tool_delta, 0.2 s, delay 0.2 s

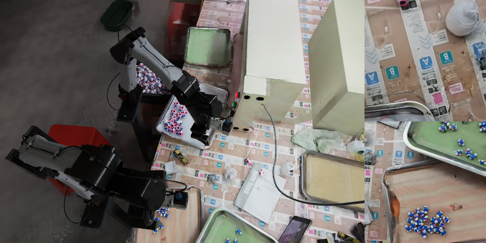R -57 662 142, 44 90 -4, -15 3 -99, 92. L 111 834 437, 42 87 -24, -48 -1 -88, 80. Camera 974, 0 86 51, 100 0 0

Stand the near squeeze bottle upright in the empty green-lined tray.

L544534543496506506499
